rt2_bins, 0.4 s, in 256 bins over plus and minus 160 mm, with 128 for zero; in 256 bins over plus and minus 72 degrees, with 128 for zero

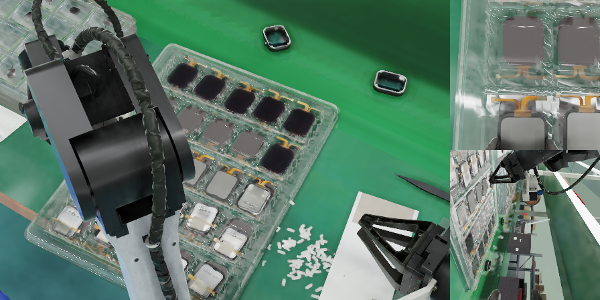R 254 81 121, 13 99 -4, -8 5 100, 24. L 264 432 26, 55 3 -83, 7 -100 1, 33. Camera -201 -10 864, 50 31 -81, 53 -85 0

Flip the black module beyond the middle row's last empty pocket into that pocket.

0 128 128 128 128 128 128 189 127 129 131 129 128 129 123
